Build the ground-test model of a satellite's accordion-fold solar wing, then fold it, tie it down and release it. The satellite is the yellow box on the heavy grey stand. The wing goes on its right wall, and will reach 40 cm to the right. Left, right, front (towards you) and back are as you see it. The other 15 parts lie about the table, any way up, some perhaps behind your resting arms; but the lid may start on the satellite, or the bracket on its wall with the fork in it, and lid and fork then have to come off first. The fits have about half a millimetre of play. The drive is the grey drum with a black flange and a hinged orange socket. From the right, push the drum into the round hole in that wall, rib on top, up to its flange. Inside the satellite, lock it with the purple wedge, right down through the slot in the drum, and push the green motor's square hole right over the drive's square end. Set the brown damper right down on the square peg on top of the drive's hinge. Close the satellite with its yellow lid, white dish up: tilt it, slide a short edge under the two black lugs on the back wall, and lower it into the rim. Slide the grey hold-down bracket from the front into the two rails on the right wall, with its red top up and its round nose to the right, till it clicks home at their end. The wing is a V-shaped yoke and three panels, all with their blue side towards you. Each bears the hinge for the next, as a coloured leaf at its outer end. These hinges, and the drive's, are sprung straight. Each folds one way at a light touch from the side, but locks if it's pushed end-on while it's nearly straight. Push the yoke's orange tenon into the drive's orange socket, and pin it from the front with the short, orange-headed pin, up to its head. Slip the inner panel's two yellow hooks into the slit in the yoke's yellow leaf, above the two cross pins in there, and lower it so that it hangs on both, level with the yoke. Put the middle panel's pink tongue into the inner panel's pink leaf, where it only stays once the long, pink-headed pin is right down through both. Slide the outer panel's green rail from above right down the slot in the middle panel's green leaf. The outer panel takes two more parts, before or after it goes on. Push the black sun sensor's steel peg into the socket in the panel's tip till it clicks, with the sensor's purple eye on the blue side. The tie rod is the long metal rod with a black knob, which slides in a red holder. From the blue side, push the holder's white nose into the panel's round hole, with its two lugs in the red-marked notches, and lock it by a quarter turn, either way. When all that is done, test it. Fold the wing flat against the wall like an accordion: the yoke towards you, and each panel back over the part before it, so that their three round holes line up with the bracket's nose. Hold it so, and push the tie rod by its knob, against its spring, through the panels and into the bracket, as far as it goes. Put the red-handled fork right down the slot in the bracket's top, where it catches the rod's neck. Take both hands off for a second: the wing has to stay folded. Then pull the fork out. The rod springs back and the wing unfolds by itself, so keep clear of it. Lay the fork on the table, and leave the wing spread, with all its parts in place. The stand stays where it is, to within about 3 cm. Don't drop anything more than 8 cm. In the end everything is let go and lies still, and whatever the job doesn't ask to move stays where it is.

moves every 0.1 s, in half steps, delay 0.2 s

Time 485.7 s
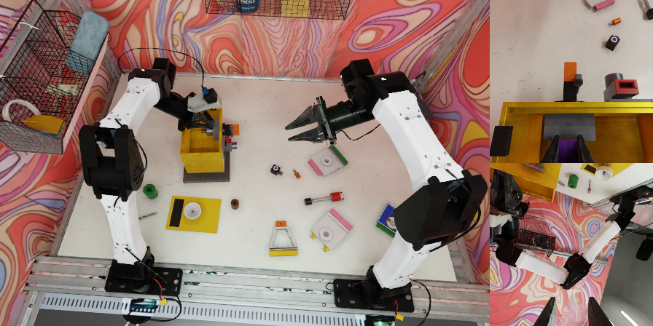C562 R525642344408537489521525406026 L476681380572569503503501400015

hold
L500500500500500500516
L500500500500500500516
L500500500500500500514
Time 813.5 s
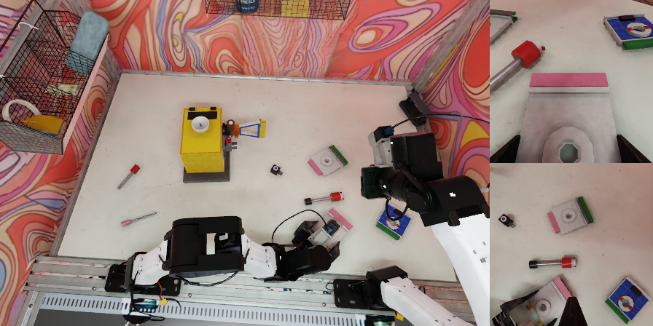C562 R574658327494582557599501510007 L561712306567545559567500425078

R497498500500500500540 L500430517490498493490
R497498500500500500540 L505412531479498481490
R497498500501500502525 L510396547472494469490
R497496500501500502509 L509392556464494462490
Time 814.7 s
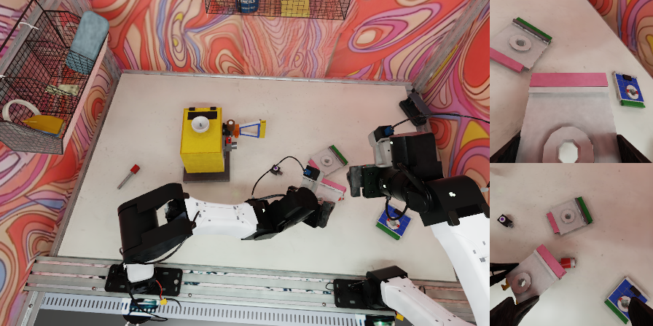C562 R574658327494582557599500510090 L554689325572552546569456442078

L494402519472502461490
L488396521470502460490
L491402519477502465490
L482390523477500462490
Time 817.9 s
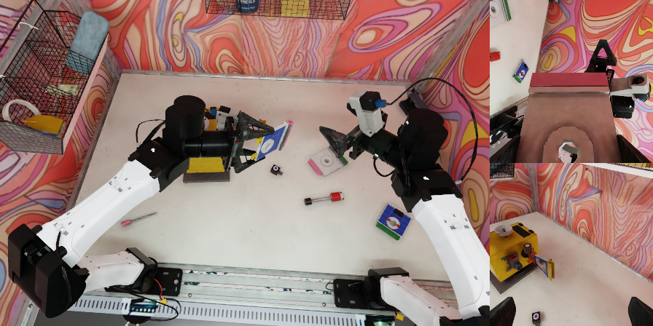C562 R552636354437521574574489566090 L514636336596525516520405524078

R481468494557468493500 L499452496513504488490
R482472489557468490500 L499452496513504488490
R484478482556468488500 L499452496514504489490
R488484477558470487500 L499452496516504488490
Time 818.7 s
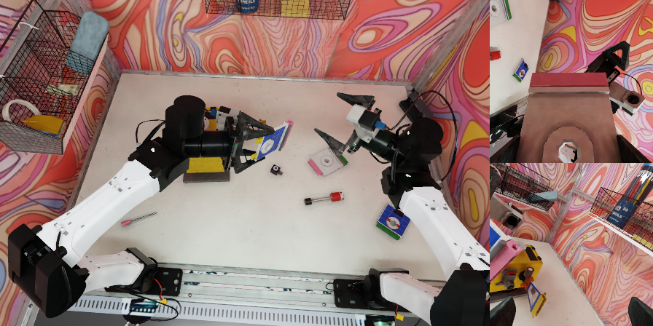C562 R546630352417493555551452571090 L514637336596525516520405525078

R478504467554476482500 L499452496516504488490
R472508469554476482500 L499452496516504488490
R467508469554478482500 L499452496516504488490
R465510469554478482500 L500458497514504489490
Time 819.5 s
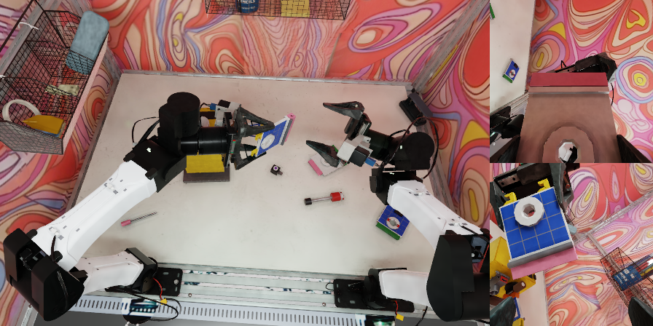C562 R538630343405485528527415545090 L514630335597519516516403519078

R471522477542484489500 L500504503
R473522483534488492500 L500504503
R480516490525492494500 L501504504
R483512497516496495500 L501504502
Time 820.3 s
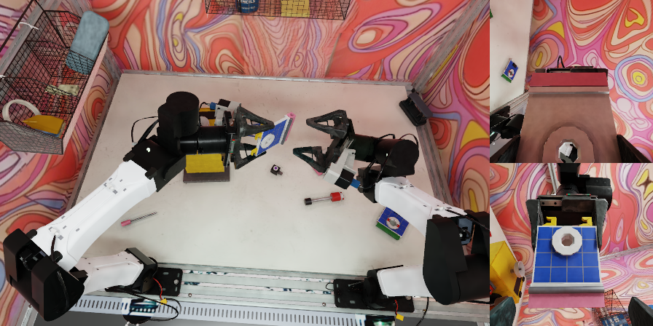C562 R530632336402485510517403517090 L514630335597518515515403518078

R486504518496504498500 L501504502
R493500520497506500500 L501504502
R497496520497506500500 L501504502
R500494517498506501500 L501504502
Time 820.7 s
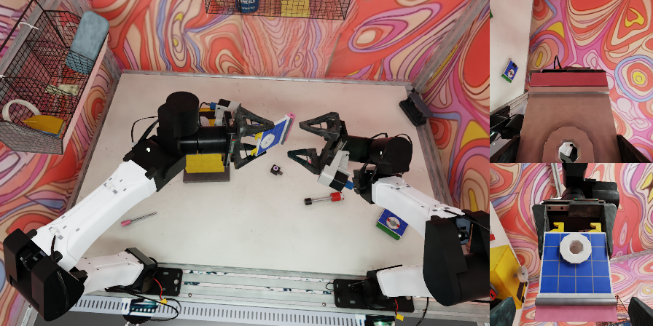C562 R527634336401486508515403517090 L514630335597518515515403518078

R499494516498506501500 L501504502
R499494513 L501504502
R499494513 L501504502
R499494513 L501504502
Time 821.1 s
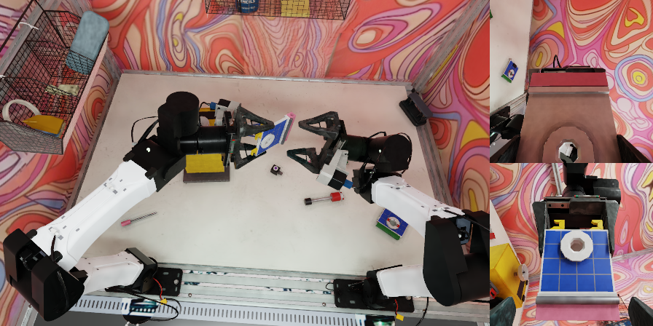C562 R527634336401487509515403518090 L514630335597518515515403518078

R501494512 L501504502
R501494512 L501504502
R501494512 L501504502
R501494512 L501504502
R501494512 L501504502
R500494510
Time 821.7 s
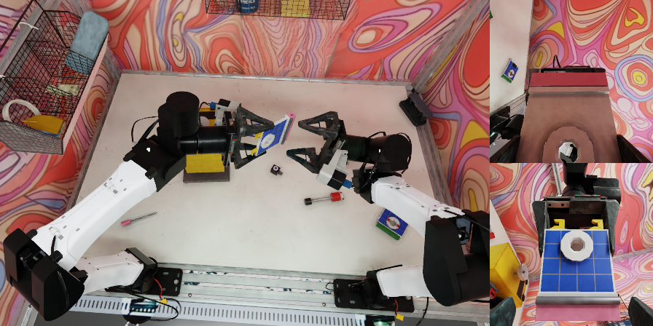C562 R527634337401486509515403518090 L514630335597518515515403518078

R500494507
R501496504
hold
hold
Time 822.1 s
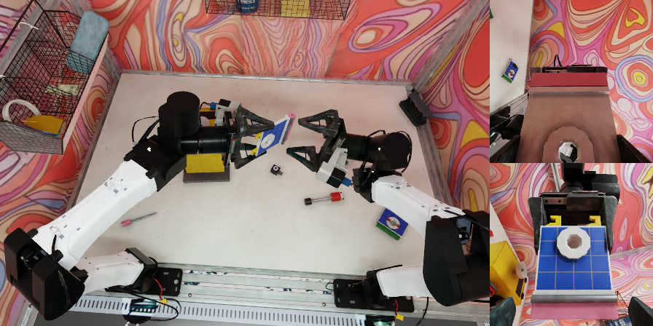C562 R527633338402486511516403518091 L514630335597518515515403518078

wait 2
R490496503
R481494504
R469494505
R466496508
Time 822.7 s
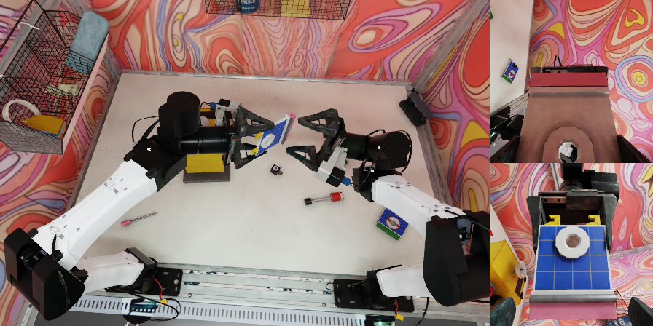C562 R526633338402486511516403518091 L514630335597518515515403518078

R478500507
R480502507
R480502507
R479500505
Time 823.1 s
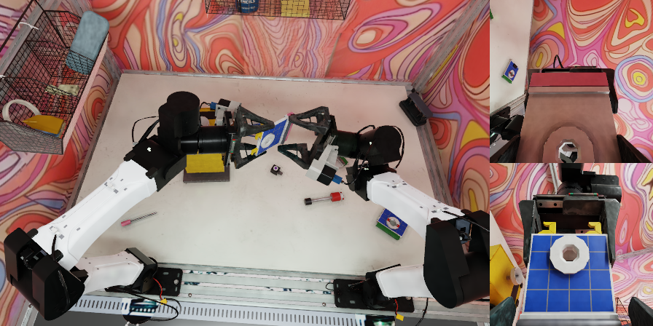C562 R521632338402486510516403517091 L514630335597518515515403518078

R479500505
R482502506
R485504506
R485504506
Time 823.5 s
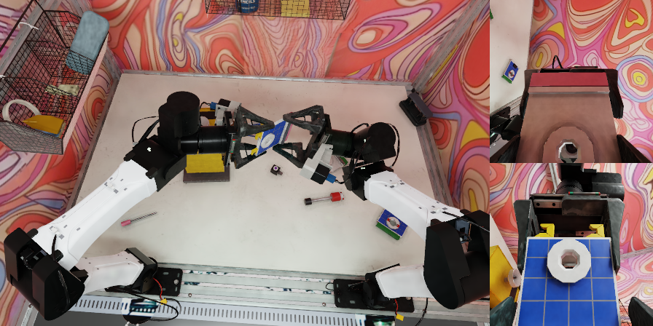C562 R518631339402486511516403517091 L514630335597518515515403518078

R485504506
R486506505
R492510506
R495510506
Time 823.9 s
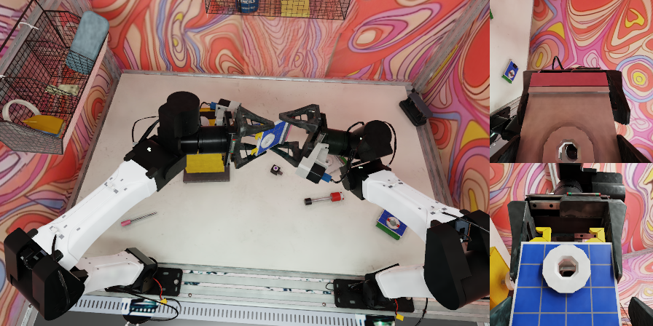C562 R516630339402486511516403517091 L514630335597518515515403518078

R496510505
R496510505
R496510505
R495510504
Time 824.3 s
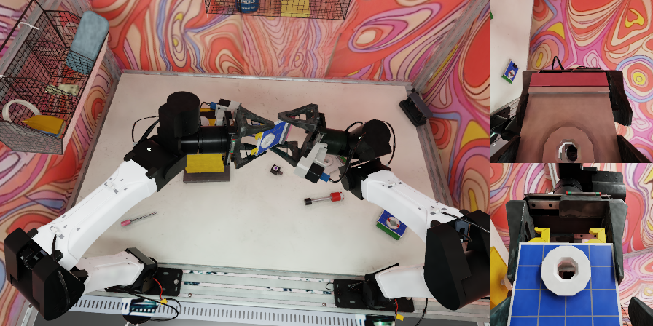C562 R516630339402486512516403517091 L514630335597518515515403518078

R497510502
R498510504
R497510502
R497510502
R497510502
R497510502
R497510502
R497510502
R498510504
R497508502
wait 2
R500500500500500500460
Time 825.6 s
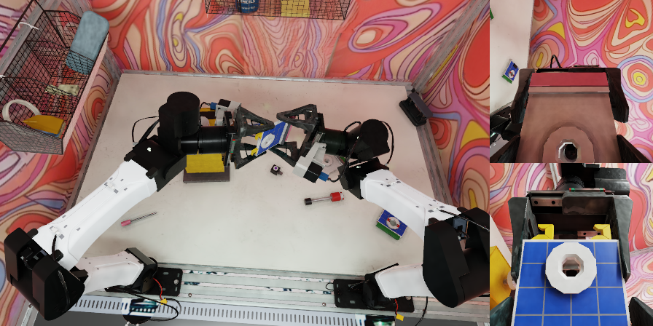C562 R515631340402486512516403518091 L514630335597518515516403518078

R502500499500500500460
R502498499500500500460
R500500500500500500460
R502500499500500500460
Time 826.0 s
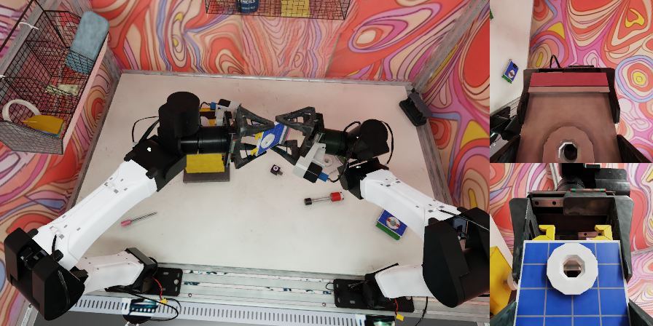C562 R515631340402487511515403518077 L514630335597518515515403518078

hold
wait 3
L500500500500500500515
L500500500500500500515
L500500500500500500513
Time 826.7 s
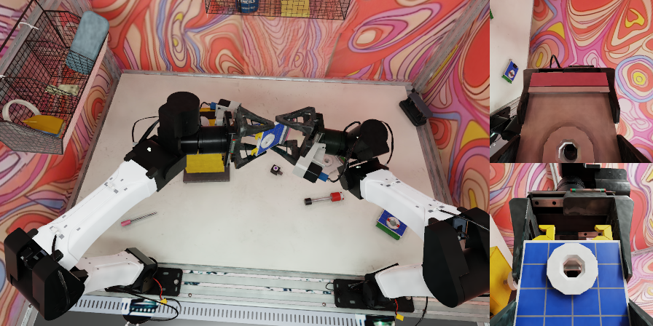C562 R515631340402487511515403518077 L514630335597518515515403518078

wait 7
R503500500 L485498496
R504500502 L471494494
R504500502 L456486490
L448476484
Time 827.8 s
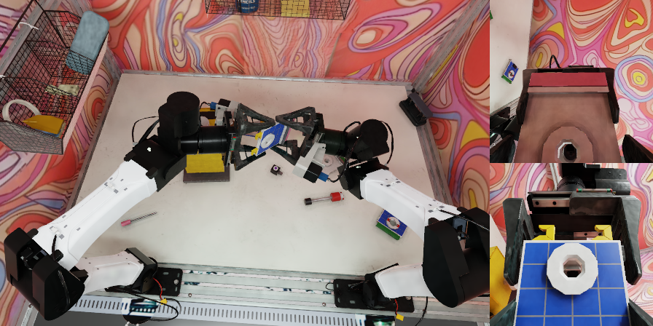C562 R515631340402487511515403518077 L514630336597518516515403518091

R520516517502506499490 L457470479
R538532534504512499490 L470466480
R554548547504518499490 L484466482
R558560549505520496490 L489464486
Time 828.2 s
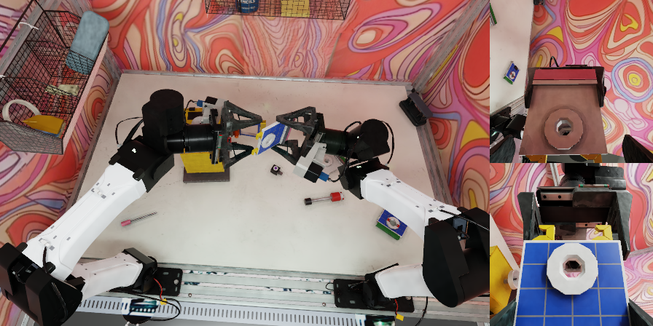C562 R517632341402487513516403518077 L507628336597518517515403518091

R556556543508518497490 L492468486
R552552541510520497490 L493474490
R549556543513520498490 L494480492
R549562546512522496490 L494484492
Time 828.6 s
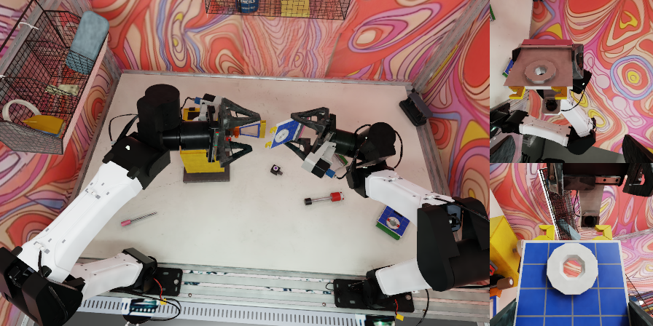C562 R526641349404488524516403517077 L507625335597518516515403518091

R545562551514526495490 L494484492
R542562554514530495490 L494484492
R537562557515532494490 L494484495
R540568558514532492490 L495482494
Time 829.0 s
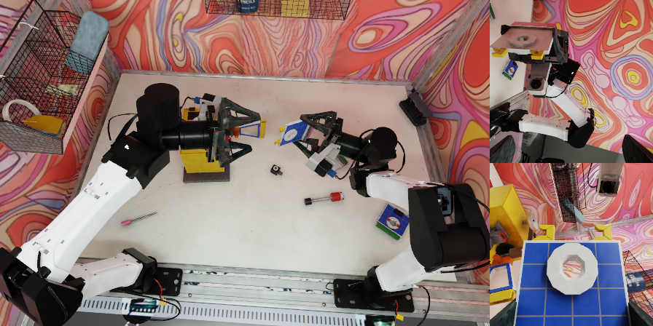C562 R533651356406490534515402513077 L507624334597519516516403519091

R543570558513534491490 L495482494
R543570555512534489490 L495482494
R536570558513532488490 L494482495
R528570561513532488490 L494482495
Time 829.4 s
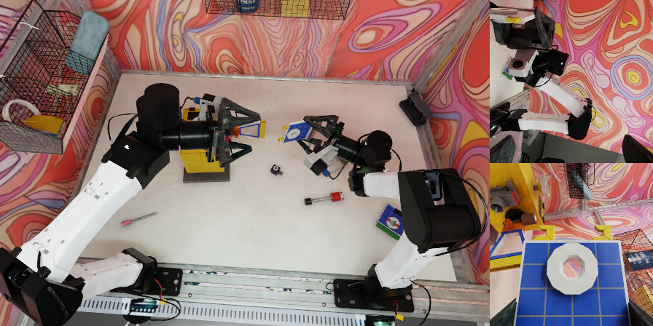C562 R538662364412493547513401508077 L506624334597519516516403519091

R522566561513530488490 L495486494
R513554565515530487490 L495490494
R504538566518526487490 L496490495
R502522556517522490490 L496490495
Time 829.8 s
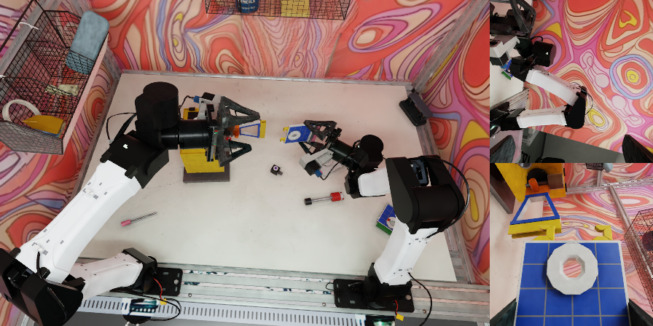C562 R542676372419499559507401508077 L506624334597519516516403519091

R492522546516516491490 L496490495
R489520536512514493490 L496490495
R487516532512512493490 L496490495
R482508523511508494490 L496490495
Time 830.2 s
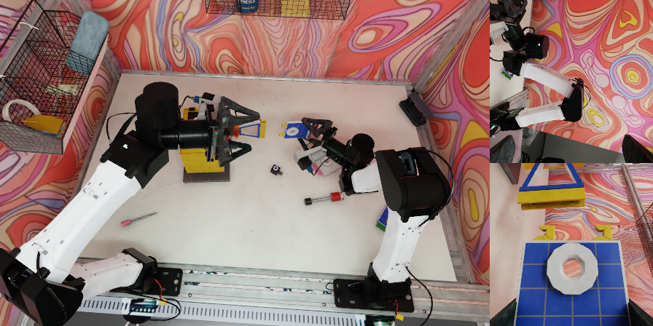C562 R542683380426501567503400504077 L506624334597519516516403519091

R480498517512506496490 L496492495
R479496513510504497490 L498494497
R483498510509502498490 L498496497
R482498509507502500490
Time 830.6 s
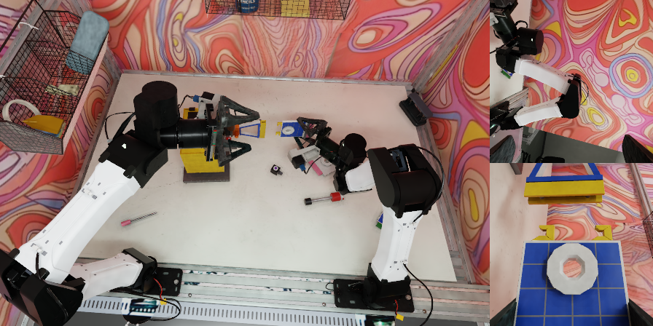C562 R540685383428502570500400503077 L506623334597518515515403518091

R480496507507502500490
R479494505507500500490
R484494505507500500490
R490494507507500500490
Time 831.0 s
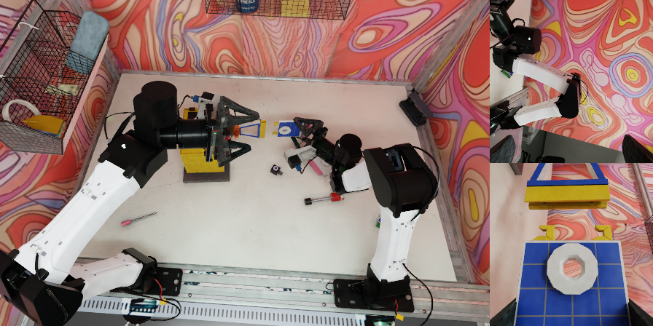C562 R538686383429502571500400503077 L506623334597518515516403518091

R495496506507500500490
R495496506507500500490
R494496505506498501490
R494496505506498501490
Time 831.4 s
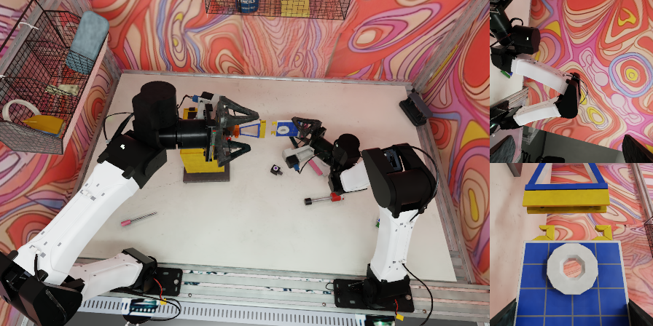C562 R537686383429502571499400502077 L506622333597518515515403518091

R494494505507498500490
R494496505506498501490
R494496505506498501490
R494496505506498501490
R494496502506498501490
R494496502506498501490
R494494502506498501490
R494492502507498500490
R494492502507498500490
R494492502507498500490
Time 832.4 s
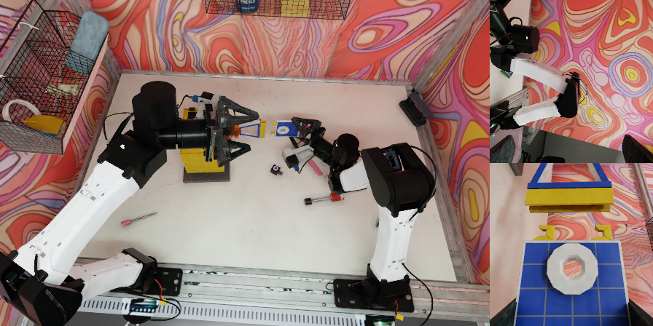C562 R537686384429502571499400502077 L506622333597518515515403518091

R496492501506498501490
R496492501506498501490
R494494499506498501490
R496492501506498501490
R494492499506498501490
R494494499506498501490
R494494499506498501490
R496492501506498501490
R494494499506498501490
R496494501506498501490
R496492501506498501490
R496492501506498501490
R494492499506498501490
R494492499506498501490
R494494499506498501490
R494494499506498501490
R496492501506498501490
R494492499506498501490
R494494499506498501490
R496492501506498501490
R496492501506498501490
R494492499506498501490
R494492499506498501490
R494492499506498501490
R496492501506498501490
R494492499506498501490
R494494499
R496494501
R496496501
R496496501
R496494501
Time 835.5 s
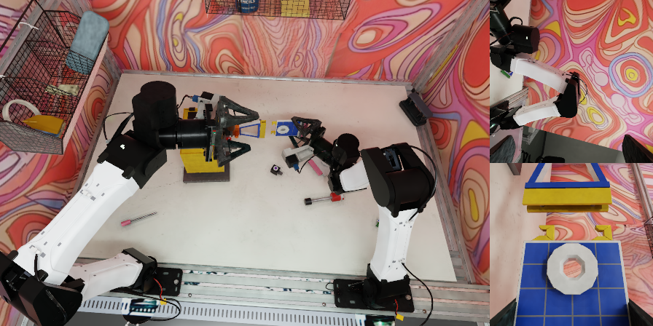C562 R537686384429502571499400502077 L506622333597518515515403518091

R496494501
R496492501
R490492500
R484492499
R483492500
R484492502
R490494503
R492496503
R492496503
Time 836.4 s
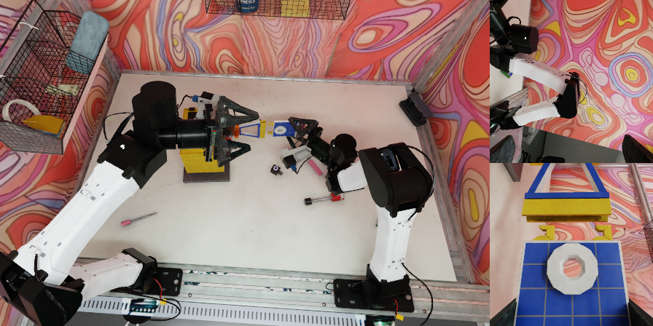C562 R534686383428501570499400501077 L506622333597518515515403518091

R492496503
R492496503
R494496505
R495498504
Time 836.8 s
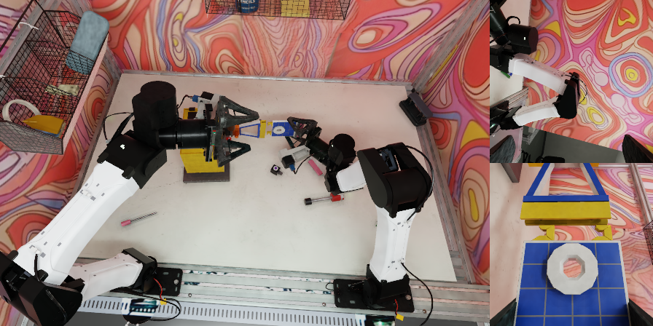C562 R533686383429501570500400501077 L506622333597518515515403518091

R498498504
hold
R497498502
R497498502
R497498502
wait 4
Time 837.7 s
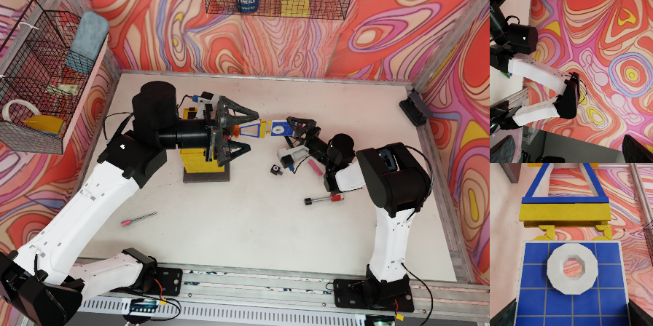C562 R533686383429501570500400501077 L506622333597518515515403518091

R501496502
hold
hold
hold
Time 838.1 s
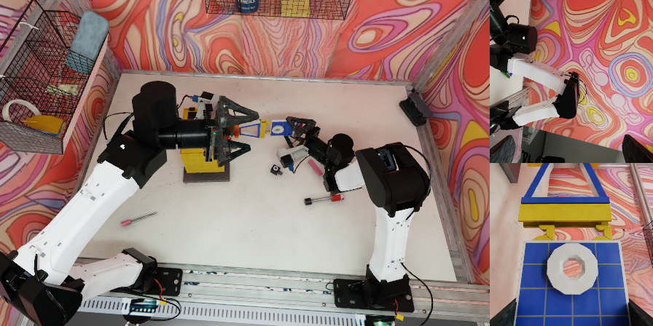C562 R533686384429500570500400500077 L506622333597518515515403518091

hold
R497498500
R496498501503500500490
R493498500
R492498499
R492498499
R493498500502500499490
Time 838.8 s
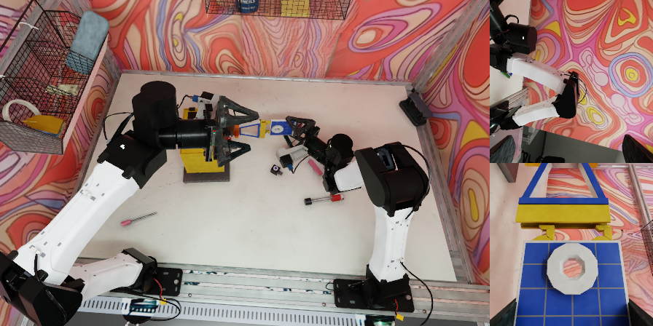C562 R532685384429499570500400499077 L506622333597518515515403518091

R493498500
R493498500
R493500500
R496500501
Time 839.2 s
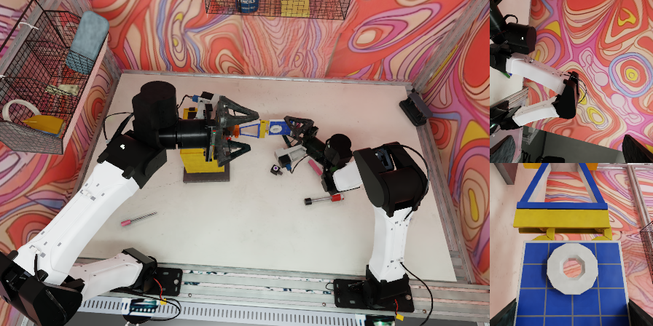C562 R531685384429499570500400498077 L506622333597518515515403518091

hold
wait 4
R493502498499496498490
R487504492498494501490
R484502492498494501490
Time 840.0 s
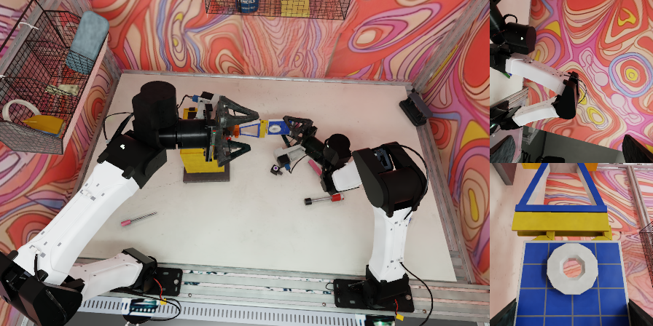C562 R530685384429499570499400498077 L506622333597518515515403518091

R482504493
R486504495
R485504493
R487504492
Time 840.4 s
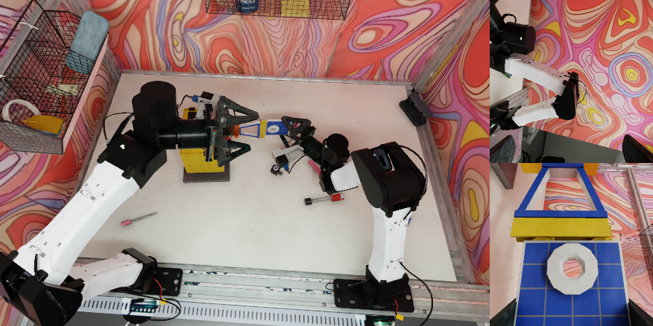C562 R529685384428499570499400497077 L506622333597518515515403518091

R490504493
R490504493498494501490
R490504493497494500490
R496504495
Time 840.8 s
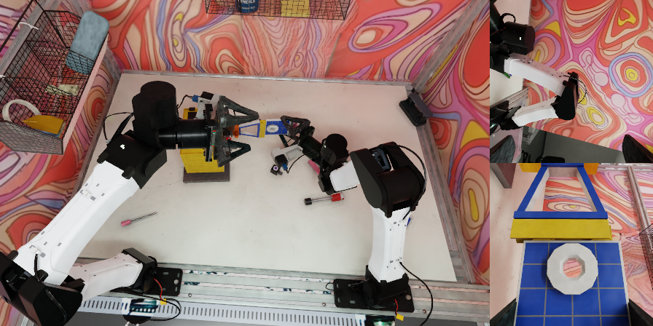C562 R528685384429499570499400497077 L506622333597518515515403518091

R502504499498498501490
R506504501498500501490
R510504503
R510504503
R507504502
R503504500
R503504500
R504504499
R504504499
R504504499
R504504499
R504504499
R502504499
R503500500
hold
R503496500
R503496500
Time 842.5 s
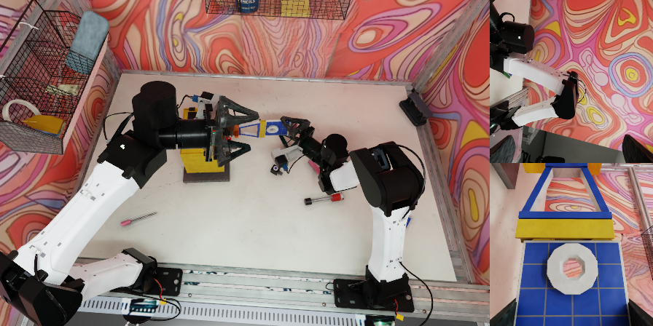C562 R528686384428499570499400498077 L506622333597518515515403518091

R502508499497500500490
R502518499496500498490
R502524499
R502528499493500498490
R500524497495500496490
R500530497492500496490
R500530497492500496490
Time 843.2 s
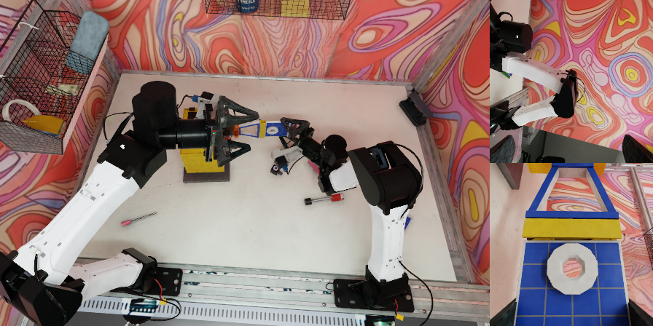C562 R528687384428500570499400499077 L506622333597518515515403518091

R500530497492500496490
R500530497492500496490
R500530497492500496490
R500514497496500498490
